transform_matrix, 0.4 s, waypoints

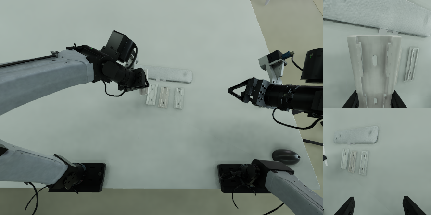R 256 -251 181, 49 43 -75, 4 -88 -48, 65. L 334 79 92, 23 -39 -89, -3 -92 40, 40. Camera 53 -2 564, 36 1 -93, 1 -100 0
right matrix: 0.869 0.036 0.493 0.256 -0.210 -0.876 0.434 -0.251 0.447 -0.481 -0.754 0.181; gripper: 0.065
left matrix: 0.973 -0.032 0.230 0.334 0.062 -0.918 -0.392 0.079 0.224 0.395 -0.891 0.092; gripper: 0.040

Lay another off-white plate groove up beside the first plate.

right matrix: 0.945 -0.010 0.328 0.228 -0.134 -0.924 0.357 -0.267 0.299 -0.381 -0.875 0.165; gripper: 0.066
left matrix: 0.992 -0.126 -0.015 0.326 -0.126 -0.992 0.015 0.115 -0.017 -0.013 -1.000 0.028; gripper: 0.028
